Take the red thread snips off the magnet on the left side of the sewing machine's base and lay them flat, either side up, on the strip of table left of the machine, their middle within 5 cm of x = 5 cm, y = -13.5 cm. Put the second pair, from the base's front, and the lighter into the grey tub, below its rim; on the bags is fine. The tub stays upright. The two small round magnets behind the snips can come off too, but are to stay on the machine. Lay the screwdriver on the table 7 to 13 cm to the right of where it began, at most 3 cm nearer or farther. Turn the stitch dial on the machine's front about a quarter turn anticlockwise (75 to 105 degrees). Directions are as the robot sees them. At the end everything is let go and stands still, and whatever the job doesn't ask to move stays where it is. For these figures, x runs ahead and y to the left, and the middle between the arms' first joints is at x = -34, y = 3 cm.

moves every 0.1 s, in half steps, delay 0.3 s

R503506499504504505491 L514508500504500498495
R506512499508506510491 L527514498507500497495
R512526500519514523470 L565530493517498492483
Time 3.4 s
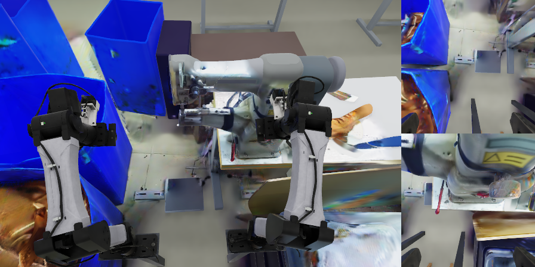C557 R562651349498588548600499506092 L422653343496588547600501507092

R517526503534522535475 L597532492531496488486
R516526508547526546473 L617534493541492483481
R514522518556524551485 L618532503548486480487
R513520532563522553491 L616532518550480472488
R515520540568518554500 L616534525549478467494
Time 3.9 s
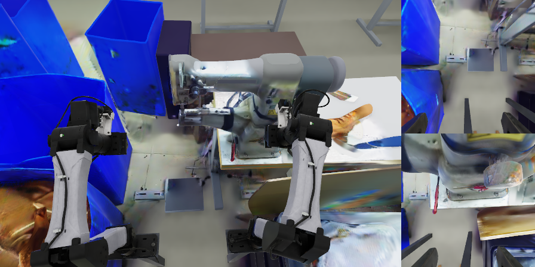C557 R566662345494586551599511493052 L438664339503586550600495502069

R516518543571514549500 L615528531548476457500
R518510547573510545500 L618522533548476450500
R518500547571504537500 L618516538546478444500
R519492545568500530500 L620512539545480439500
R519482542563496523500 L614502540540482435500
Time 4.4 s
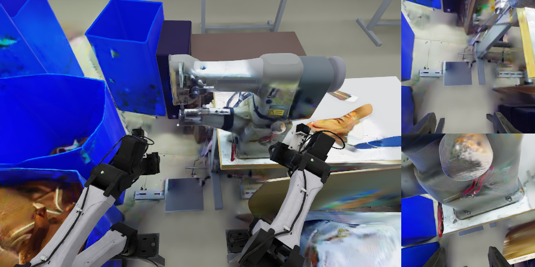C557 R572678346483565574587546480043 L464680337517574565598479499058

R517480537559494518500 L611496541536486435500
R515478533551492513500 L607492540531490435500
R512478526543492510500 L604490536527492437500
R506468520536492503500 L599488531523496437500
R503466514528492501500 L599480531523498437500
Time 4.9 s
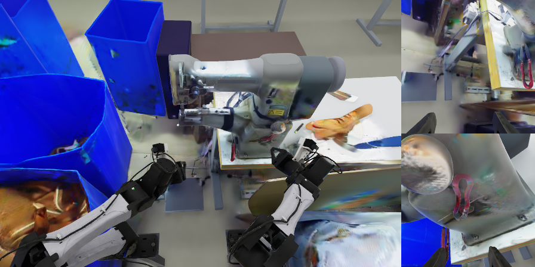C557 R576687351478538590574566490043 L486693339534557575588453497058

R499466509522492499500 L595480528520500437500
R499474506517494499500 L596482524516504437500
R494482501512494500500 L597480522514506436500
R494486499509494501500 L600478517513510433500
R494486499507494500500 L602480514511512434500
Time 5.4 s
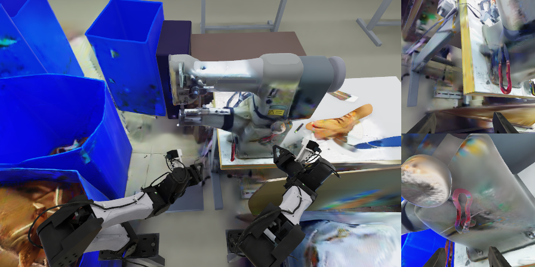C557 R578685353477527594573568498043 L502703342547544577573432495058

R494486499507494500500 L603476512511514434500
R496488500506494501500 L600466522512514439500
R496492500 L600456532514512443500
R497496501 L583446533514510455500
L565450528512508465500
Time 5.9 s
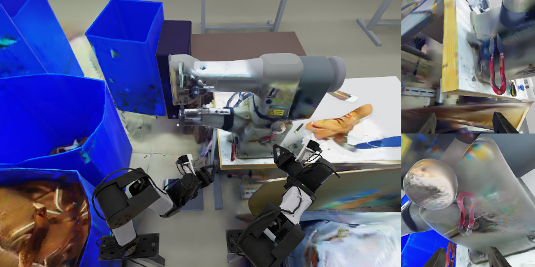C557 R578684353476524594573568501043 L516713345559533574554416494058

L542456516509506477500
L529466511508504484500
L520476505505504489500
L518480504505504489500
L517480506505502491500
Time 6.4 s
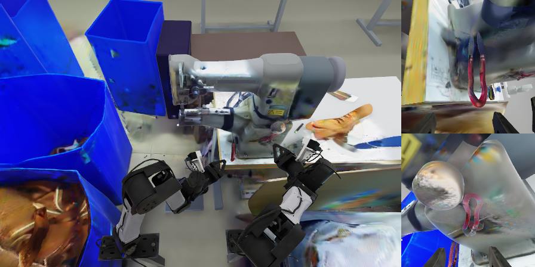C557 R577683354474523594573568504043 L525709349564520574540409490058

L517480506505502491500
L514482504504502493500
L509488501503502495500
L506496499
hold
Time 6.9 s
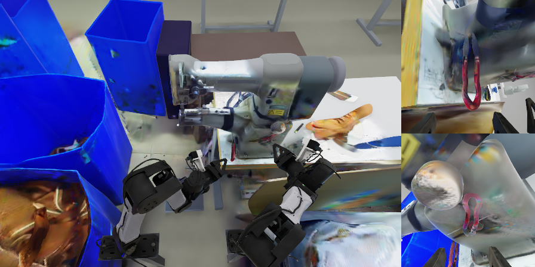C557 R577683354474523594573569503043 L527707350565517574537408488058

hold
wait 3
R501504510 L510504506
R500508519 L520506513
R500510531 L533510523
R498508541501504498500 L537516528
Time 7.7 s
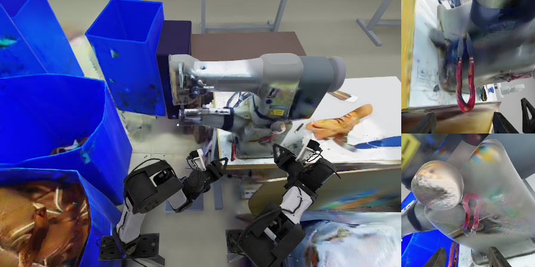C557 R577683354474523594572569503043 L527707350566515574536407487058

R497506550502504497500 L537522532
R500504554503506495500 L533528534494500506500
R501502552504508493500 L525532532492500509500
R503494549507508493500 L519532530492500509500
R507488542507508493500 L515528526493500507500
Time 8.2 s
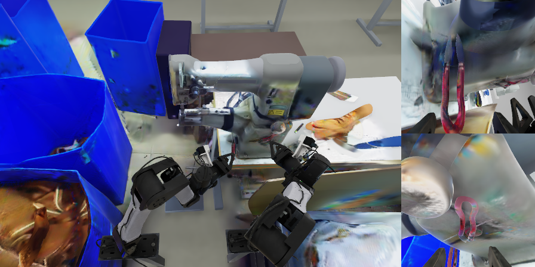C557 R575688360471525593570572502043 L536705356567510574532406484058

R507486537507508493500 L510526525495498509500
R510482530507506493500 L499524521495498509500
R510478522508506491500 L492522516495498509500
R512476519508506491500 L488520511496498507500
R511476516508504491500 L487520513496496507500
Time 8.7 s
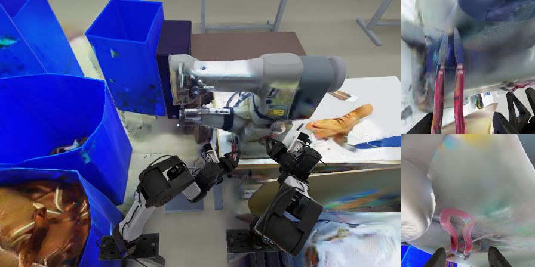C557 R573691366472525593569572501043 L542707359568512572532407485058

R509476515508502491500 L487520513496496507500
R509476515508502491500 L487520513496496507500
R508478514507502493500 L488518511496496507500
R507482511506502494500 L491514506497498505500
R503490507 L496508502
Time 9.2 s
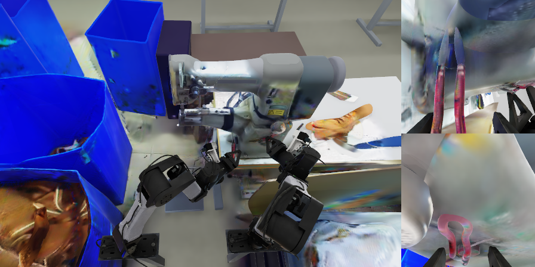C557 R574690367474525593570571501043 L541708360568513573533407486058

R501498503
hold
hold
hold
hold
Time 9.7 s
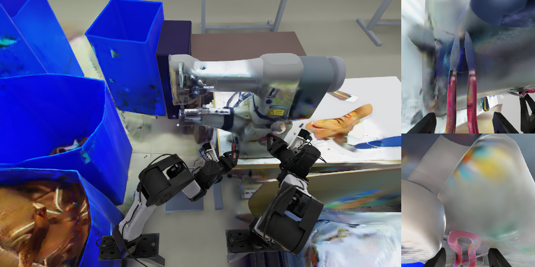C557 R575688368476523594572569502043 L540710361567516573535407488058

R500500500500500500474 L500498500500500500466
R500500500500500500474 L500500500500500500466
R500500500500500500487 L500500500500500500482
R503504499498500499494 L501496498501500498495
R503504499498500499494 L501496498501500498495
R503504499498500499494 L501496498501500498495
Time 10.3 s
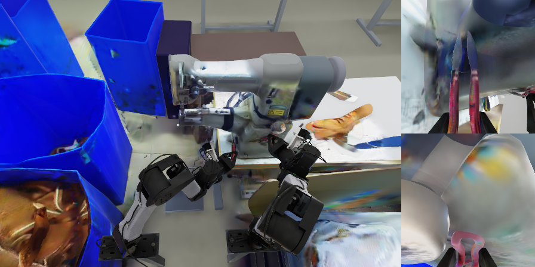C557 R574687368474522594571570503024 L540710361566516573536407488029

R503502488498500499477 L491494499501500498472
R503502476 L482490503
R507502455 L472488504502500504490
R509500435 L462486505502500508490
R529502412494508494490 L462490505502496523490
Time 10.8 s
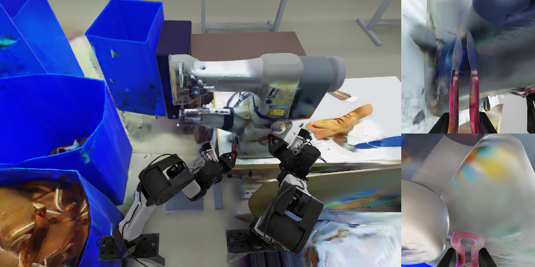C557 R574687368474522594571570503024 L540710361567516573536407488028

R529510400487508494490 L464494506502492534490
R539528395474516496490 L470498507504490547490
R551542395463524498490 L474500508503488552490
R566542393455530496490 L480496509507488554490
R580536390451534491490 L486486510510488553490
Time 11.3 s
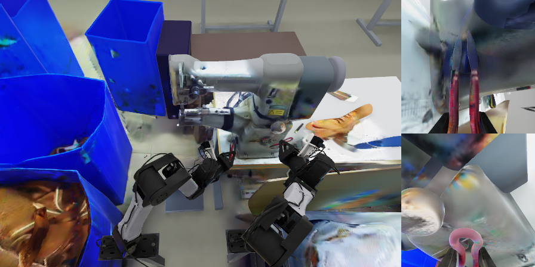C557 R586684355490526596577563491023 L537712361566524572546412488028

R585542381444536491490 L490482508510490553490
R581552376439534495490 L492480502510492553490
R574562372433530501490 L492480497510492553490
R570568367432528507490 L489480498510492556490
R564570363432522512490 L488480500510492556490
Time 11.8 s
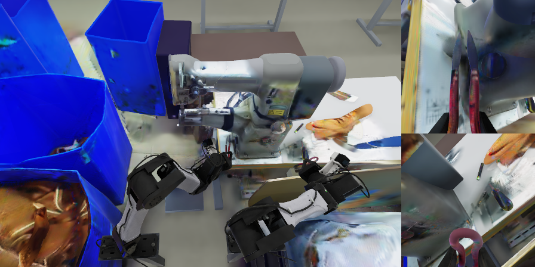C557 R608687334520551584575548454023 L535716364551543574572432490028

R559568360432518514490 L487478502510490556490
R552570358434512520490 L484482499510490556490
R545568359433508524490 L480490497509490557490
R537570356436504531490 L479502496506490558490
R531570355440502536490 L476516497504490559490
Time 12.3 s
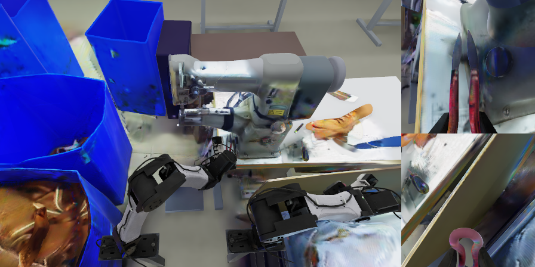C557 R628698309532580551563522425022 L535716365535554577589456490028

R523574352444498541490 L475528494501492555490
R515578354448496546490 L474534493500492549490
R505592367455496545490 L476534492499494544490
R497606380462496542490 L483532497497494538490
R482618411476496535490 L488528497498494534490
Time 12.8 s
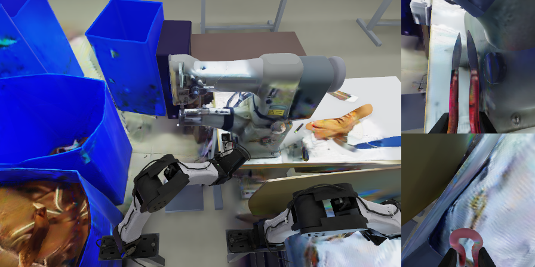C557 R645711282522596516558500418022 L535717366519559578598481492028

R480620438487496525490 L489526495497494531490
R482600461494498513490 L486516492499496525490
R487584475497498508490 L486508489501496522490
R477570488500500507490 L484502488503498518490
R471562494503500511490 L489498491505498515490
